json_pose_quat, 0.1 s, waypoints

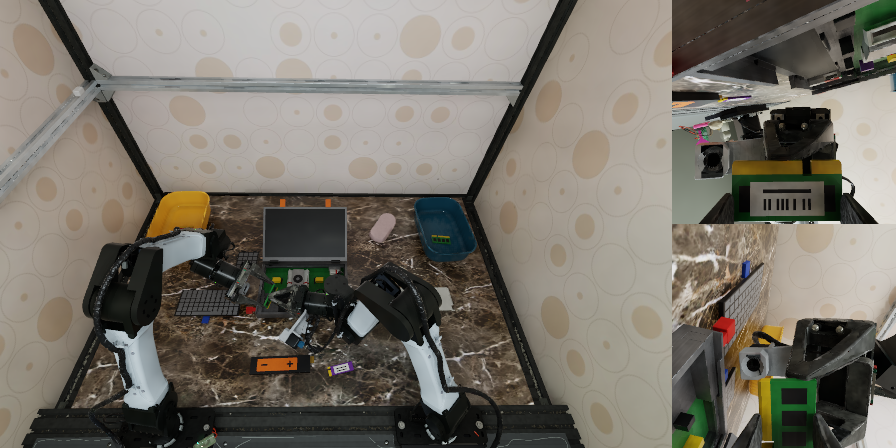R 278 88 92, 19 98 -9, -19 13 97, 31. L 287 111 102, -24 -86 -44, 90 -37 24, 59. Camera -129 -50 875, 65 -2 -76, -1 -100 2
{"right": {"position": [0.278, 0.088, 0.092], "rotation": [0.135, -0.008, 0.739, 0.660], "gripper": 0.031}, "left": {"position": [0.287, 0.111, 0.102], "rotation": [0.372, 0.739, 0.418, -0.375], "gripper": 0.059}}

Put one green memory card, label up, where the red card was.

{"right": {"position": [0.278, 0.088, 0.093], "rotation": [0.140, -0.009, 0.739, 0.659], "gripper": 0.046}, "left": {"position": [0.286, 0.111, 0.102], "rotation": [0.372, 0.739, 0.419, -0.373], "gripper": 0.053}}
